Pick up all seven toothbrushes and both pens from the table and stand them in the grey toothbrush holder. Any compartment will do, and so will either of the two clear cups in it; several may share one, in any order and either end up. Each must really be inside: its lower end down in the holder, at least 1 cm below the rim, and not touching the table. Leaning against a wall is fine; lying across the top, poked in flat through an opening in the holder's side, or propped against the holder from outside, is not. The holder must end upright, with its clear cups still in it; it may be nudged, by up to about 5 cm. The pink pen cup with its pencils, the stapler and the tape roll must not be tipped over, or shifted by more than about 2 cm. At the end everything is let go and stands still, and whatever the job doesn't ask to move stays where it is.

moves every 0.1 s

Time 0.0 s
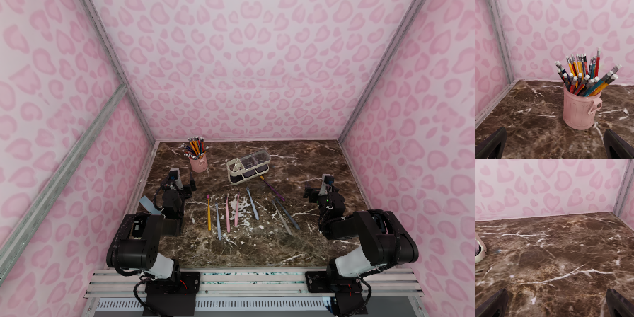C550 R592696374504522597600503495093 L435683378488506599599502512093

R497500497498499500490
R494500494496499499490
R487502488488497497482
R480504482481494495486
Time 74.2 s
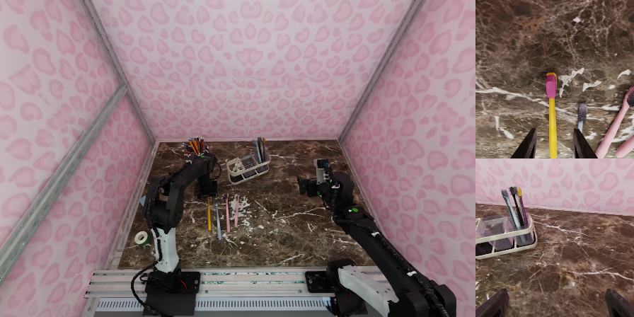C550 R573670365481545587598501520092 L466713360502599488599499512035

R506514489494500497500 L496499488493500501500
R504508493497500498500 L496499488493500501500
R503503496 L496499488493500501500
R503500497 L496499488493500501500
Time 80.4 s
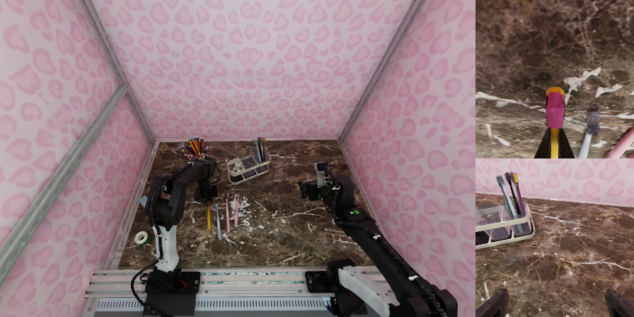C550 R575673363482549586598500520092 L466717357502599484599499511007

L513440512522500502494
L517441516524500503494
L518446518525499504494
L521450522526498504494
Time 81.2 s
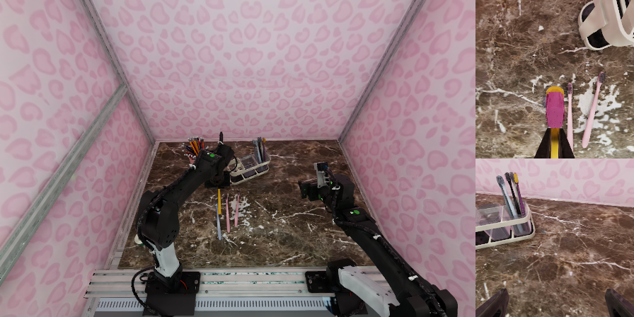C550 R575673363482549586598500520092 L480690366497597526600501505007

L529447538532496502494
L529447539533496501494
L530448540533496501494
L530452540532496501494
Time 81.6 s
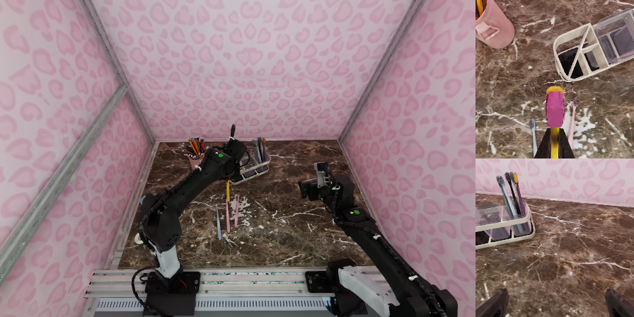C550 R575673363482549586598500520092 L490677375496586550600502504007

L531454541532496501494
L531454542532496501494
L531453541532497501494
L527449539531497501494
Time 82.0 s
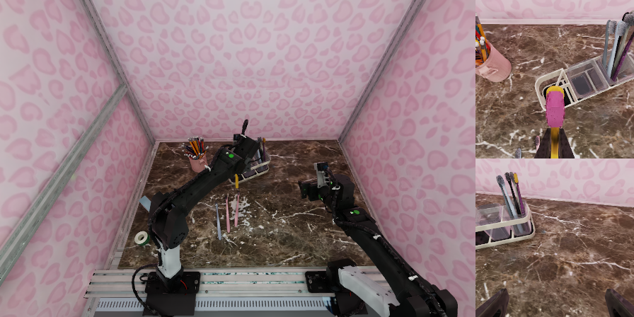C550 R575673363482549586598500520092 L500668384495572569600503504007

L524446537529497500494
L517451530524497500494
L512457523519497499494
L506469514513498499494
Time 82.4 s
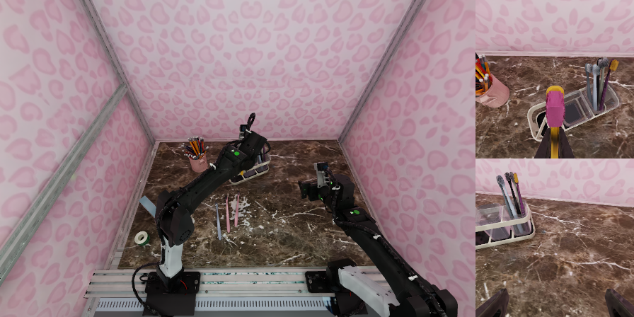C550 R575673363482549586598500520092 L505658392494559580600504505007

L504478509510498499494
L504484506508498499494
L504485506508498498494
L505485506507498498494
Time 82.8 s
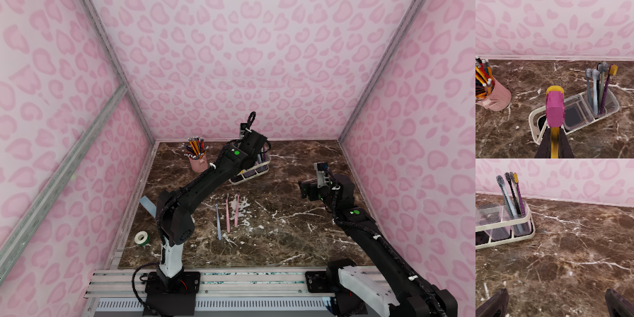C550 R575673363482549586598500520092 L505657392493558581600505505007

L505485506507499498494
L505486505507499498494
L504487504507499498494
L504487504507498497494
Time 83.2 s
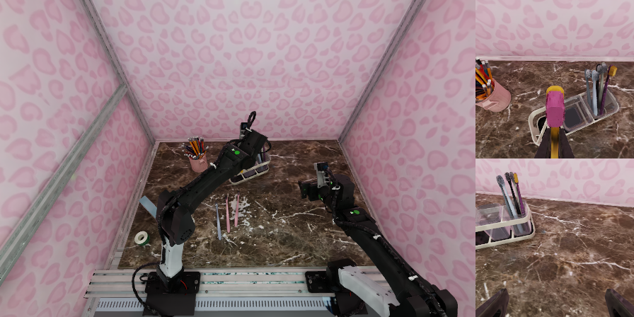C550 R575673363482549586598500520092 L505657393493558581600505505007

L504487504507498497494
L504487504507498497494
L504487504507498497494
L504487504507498497494
L504487504507498497494
L504487504507498497494
L504488503506499498494
L502491502504499498494
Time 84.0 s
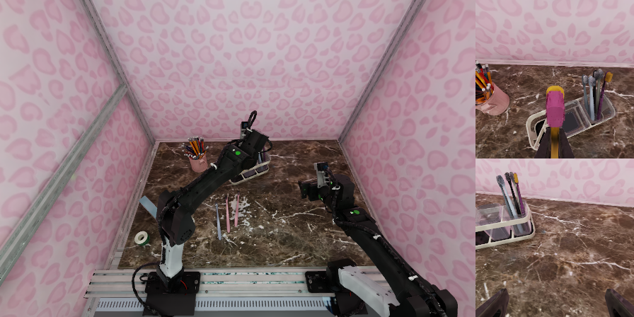C550 R575673363482549586598500520092 L506655394493554584600503506007

L500495501
L499496501
L499497501
L499497500
L499497500
L499497500
L499497500
L499497500
L499497506505499498494
